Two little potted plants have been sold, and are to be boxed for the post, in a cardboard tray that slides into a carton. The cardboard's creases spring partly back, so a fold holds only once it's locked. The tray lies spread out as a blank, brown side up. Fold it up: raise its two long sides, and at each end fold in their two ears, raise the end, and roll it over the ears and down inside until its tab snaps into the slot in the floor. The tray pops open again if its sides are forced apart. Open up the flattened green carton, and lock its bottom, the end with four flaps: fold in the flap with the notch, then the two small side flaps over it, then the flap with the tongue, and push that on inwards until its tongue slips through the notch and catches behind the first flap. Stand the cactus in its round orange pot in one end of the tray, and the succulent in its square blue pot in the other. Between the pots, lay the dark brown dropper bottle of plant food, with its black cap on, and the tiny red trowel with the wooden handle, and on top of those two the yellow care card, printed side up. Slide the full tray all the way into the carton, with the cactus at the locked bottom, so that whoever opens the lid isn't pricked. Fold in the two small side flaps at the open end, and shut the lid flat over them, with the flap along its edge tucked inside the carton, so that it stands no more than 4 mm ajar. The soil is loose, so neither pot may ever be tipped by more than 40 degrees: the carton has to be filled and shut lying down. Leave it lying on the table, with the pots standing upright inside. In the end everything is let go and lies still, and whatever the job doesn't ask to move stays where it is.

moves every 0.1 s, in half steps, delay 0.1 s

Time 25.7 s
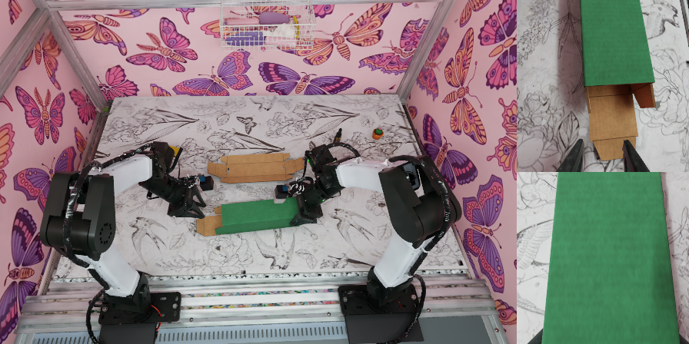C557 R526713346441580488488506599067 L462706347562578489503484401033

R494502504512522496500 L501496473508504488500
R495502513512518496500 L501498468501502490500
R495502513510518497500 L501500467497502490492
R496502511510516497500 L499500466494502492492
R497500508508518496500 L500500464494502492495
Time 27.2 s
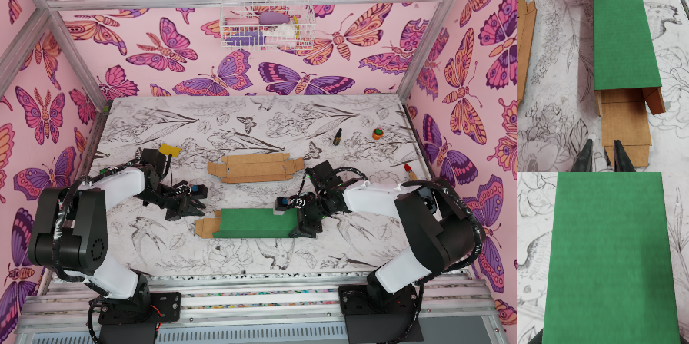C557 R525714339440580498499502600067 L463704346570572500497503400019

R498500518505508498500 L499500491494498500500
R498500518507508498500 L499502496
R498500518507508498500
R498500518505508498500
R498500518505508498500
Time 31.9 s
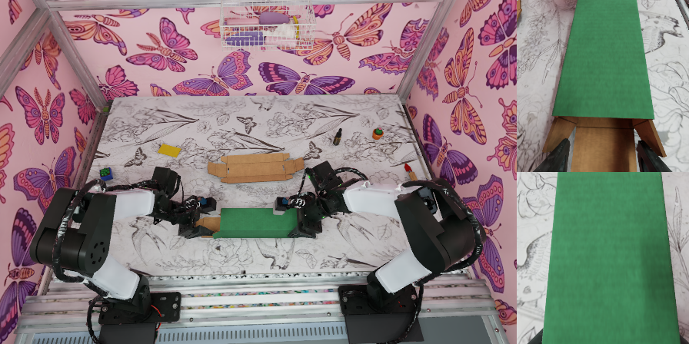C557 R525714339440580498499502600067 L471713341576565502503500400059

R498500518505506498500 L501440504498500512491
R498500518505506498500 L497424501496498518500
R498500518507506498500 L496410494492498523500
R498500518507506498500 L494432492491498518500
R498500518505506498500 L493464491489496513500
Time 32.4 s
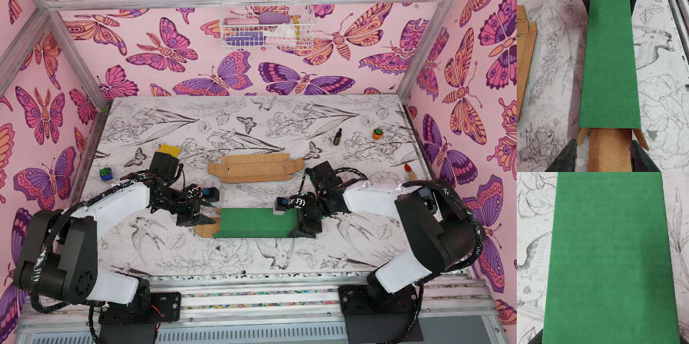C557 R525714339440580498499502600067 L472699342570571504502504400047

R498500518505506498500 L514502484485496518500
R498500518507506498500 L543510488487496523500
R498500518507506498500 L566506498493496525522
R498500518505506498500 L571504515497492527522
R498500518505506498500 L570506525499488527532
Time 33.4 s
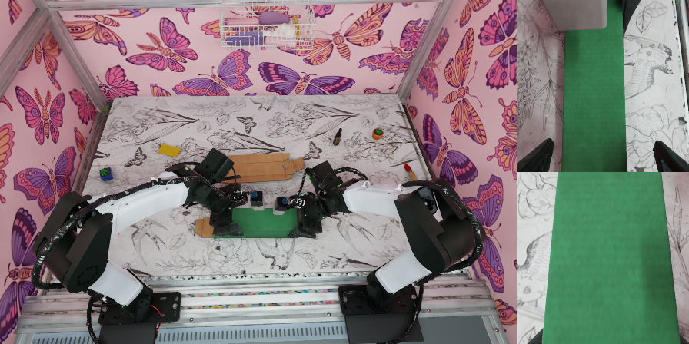C557 R525714339440580498500502600067 L490700338550586499500499400088

R498500518505506498500 L502538518502494501500
R498500518507506498500 L506532519
R498500518507506498500 L505534517
R498500518505506498500 L502536513
R498500518505506498500 L502530511
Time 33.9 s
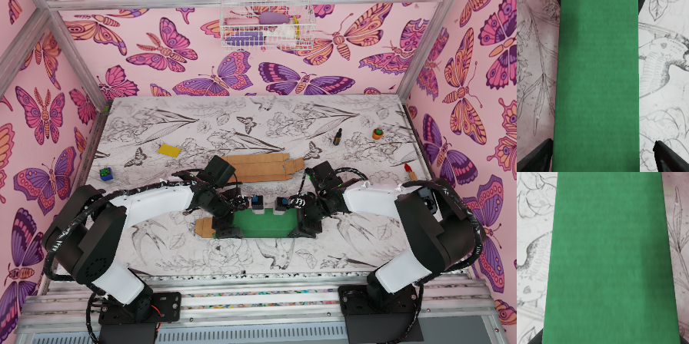C557 R525714339440580498500502600067 L490707339549587500502499400088

R498500518507506498500 L502528511
R498500518507506498500 L502526511
R498500518507506498500 L501528509
R498500518507506498500 L501526509
R498500518505506498500 L501520509
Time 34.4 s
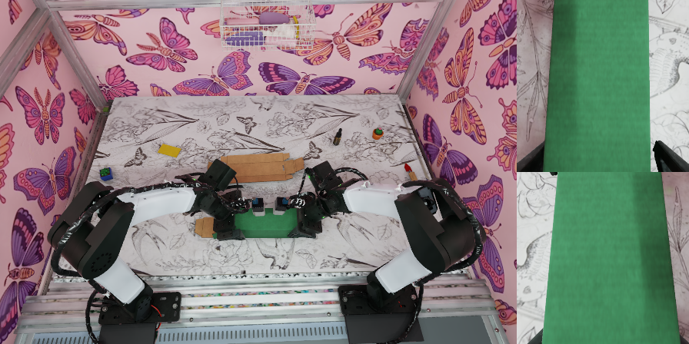C557 R525714339440580498500502600067 L491711340550587501502499400088

R498500518505506498500 L501514509
R498500518507506498500 L499510508
R498500518507506498500 L498510506
R498500518505506498500 L498510506
R498500518505506498500 L498510506
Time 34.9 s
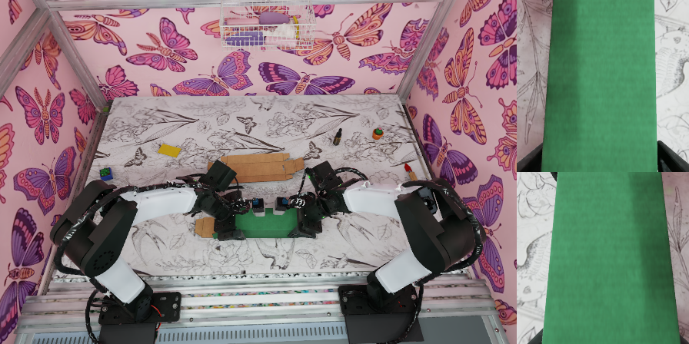C557 R525714339440580498500502600067 L491712340550587501503500400088

R498500518507506498500 L499506504
R498500518507506498500
R498500518505506498500
R498500518505506498500
R498500518507506498500
R498500518507506498500
R498500518505506498500
R498500518505506498500 L500498500500500500474
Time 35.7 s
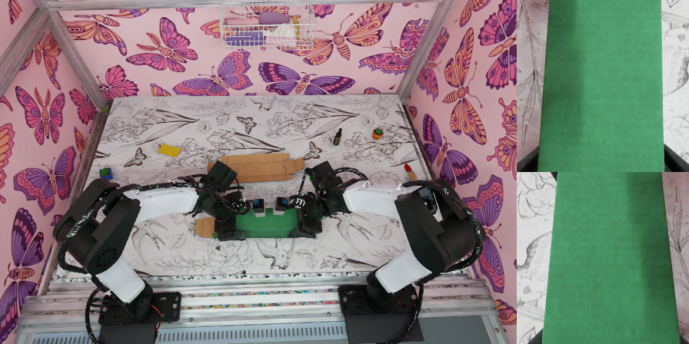C557 R525714339440580498500502600067 L491713340549587501503499400088

R498500518505506498500 L500498500500500500474
R498500518507506498500 L500498500500500500486
R498500518505508498500 L500498500500500500495
R498500518505508498500 L500498500500500500495
R498500518505506498500 L500498500500500500495
R498500518505506498500 L500500500500500500505
R498500518505506498500
R498500518507506498500 L500502500
R498500518505508498500
R498500518505506498522
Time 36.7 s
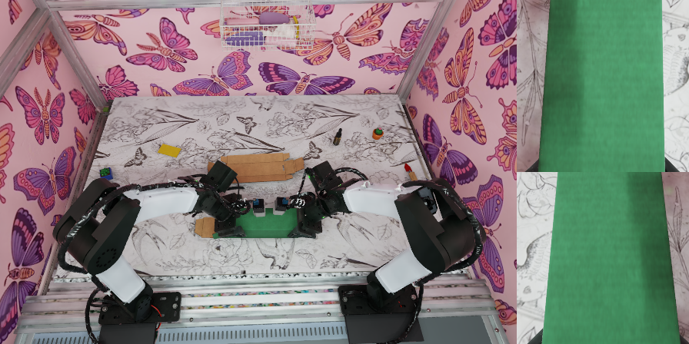C557 R525714339440580498499502600067 L491713340549587501503499400068

R498500518505506498522
R491490524510506501515
R500500500500500500500 L500500500
R500500500
hold
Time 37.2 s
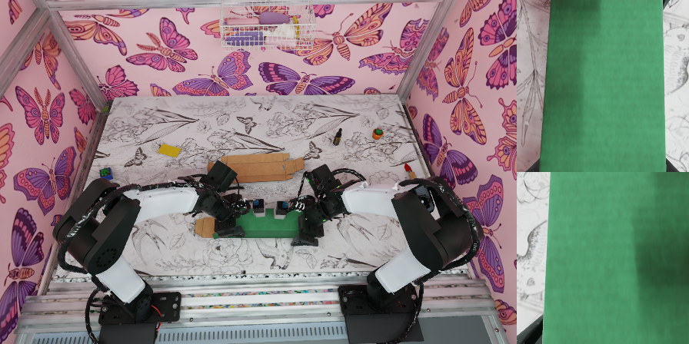C557 R527717336445583495501507600089 L491713340549587501503499400068

hold
hold
R500500500
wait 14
R501490503504500501500
R502480507505500504500
R503472510509498505500
R504462514513498507500
R499454521516498510500
R494444528518496515500 L497500503
R489448530517496517500 L496500505
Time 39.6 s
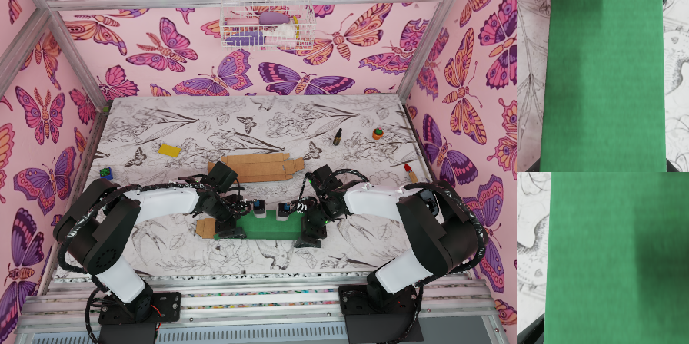C557 R530716335448585494502508600089 L492713339550586499501498400068

R482452532519496517500 L496502505
R478456532519496517500 L496502505
R476456532519496517500 L496502505
R478456532519496517500 L496502505
R475456534519496519500 L496502505
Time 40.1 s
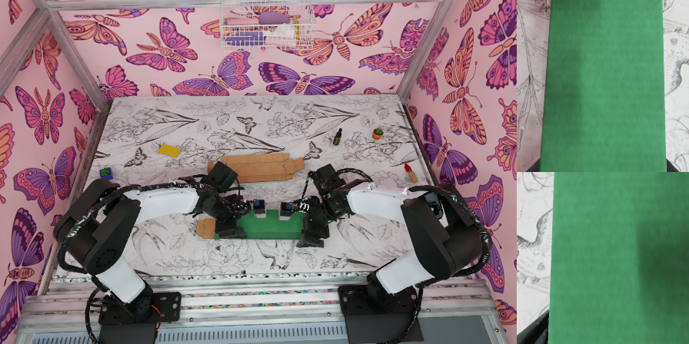C557 R531715335448585495502507600089 L492713339551586499502498400068

R477460530517496519500 L496502505
R476468525514496515500 L497500503
R477474522510496512500
R481480519507496509500
R486488514506498506500 L501500496
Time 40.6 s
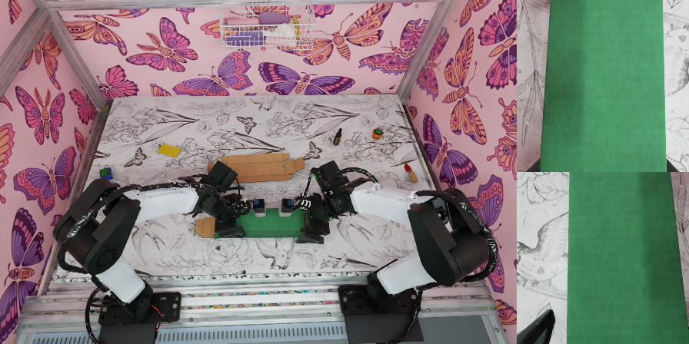C557 R530711337444583498501503600089 L491713340549587502504500400067

R494494511 L502500494
R499500508 L503500492
R502502507 L503500492
R502504505 L502500494
R503504503 L502500494
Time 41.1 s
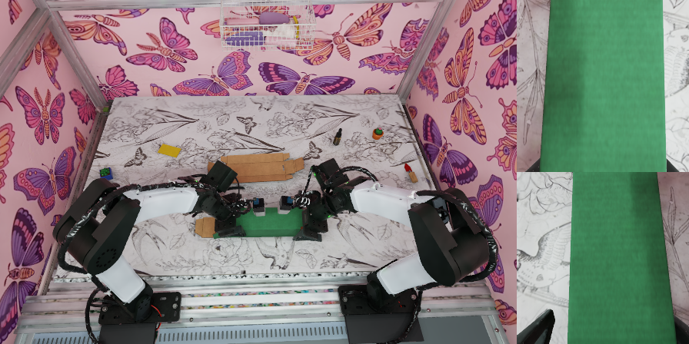C557 R528710338441581499500501600089 L491713341549587502504500400067

R503504503 L502500494
R504504501 L502500494
R504504501 L502500494
R504504501 L501500496
R503504499 L501500496
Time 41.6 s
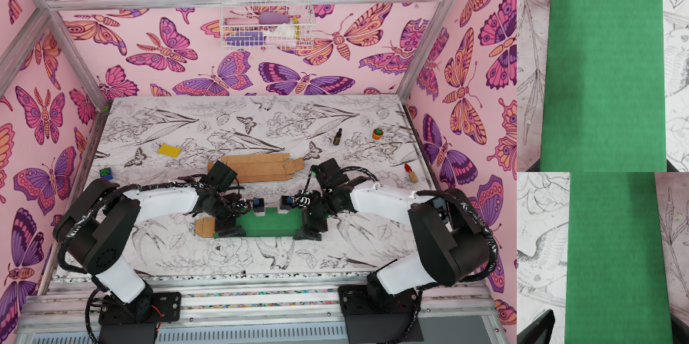C557 R528710339441581500500500600089 L491713341549587502504500400067

L501500496
L501500496
hold
hold
hold
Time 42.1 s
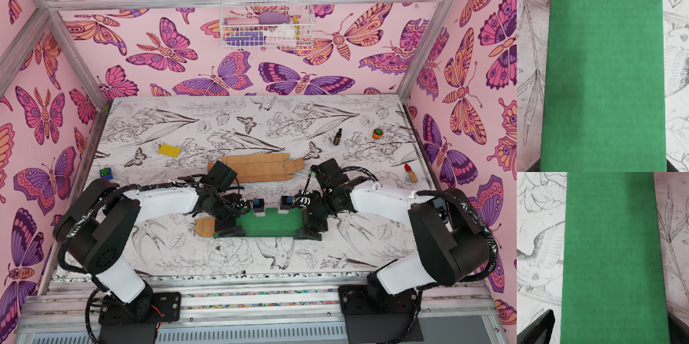C557 R529710339442582500500500600089 L491713341549587502503500400067

hold
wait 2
R505472498499500504500
R511442498498500506500
R511438500500500506500
R510420501501498509500
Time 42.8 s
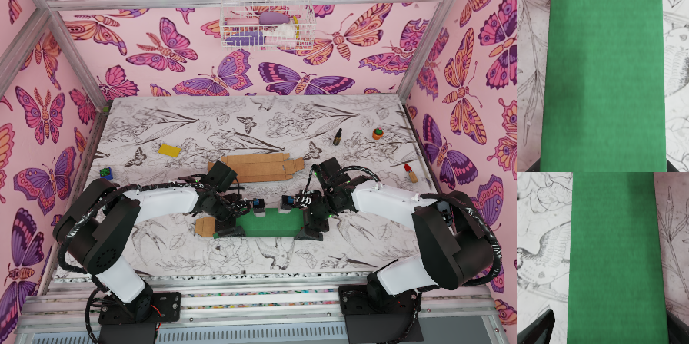C557 R529706339442581501500499600089 L491713341549587502503500400067

R512422491497498509500 L501502498
R511432487493498508500
R507454486494496506500
R503478484492496506500
R516498485492496504500
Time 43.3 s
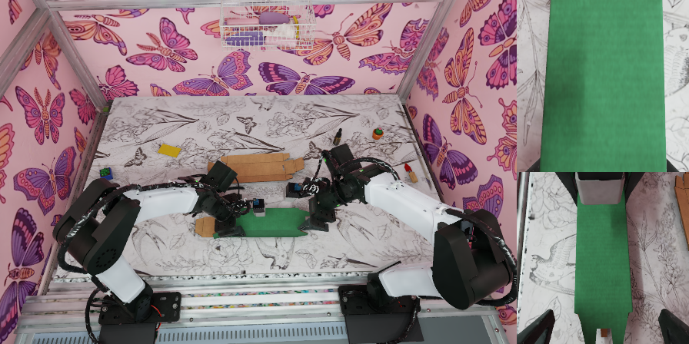C557 R531695340439579503501497600089 L491713341549587502503500400067

R529504491495498507500
R534508493497498508464
R532510488497496508464
R525508483497494508480
R514502484497494508500
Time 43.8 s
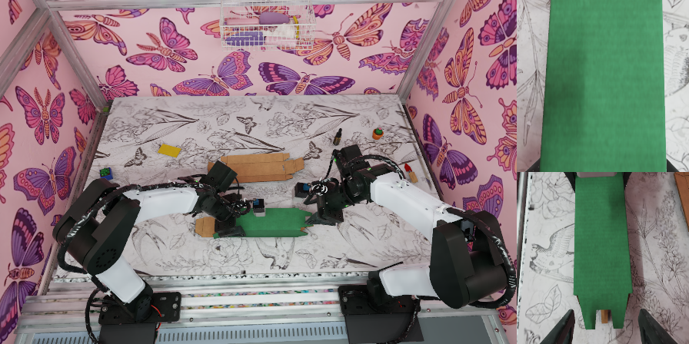C557 R536697340439579502502499600054 L491713341549587502503500400067

R512502485497494508467
R512502485497494508467
R514504484495496507482
R516506485495496507500
R514508484494496506500
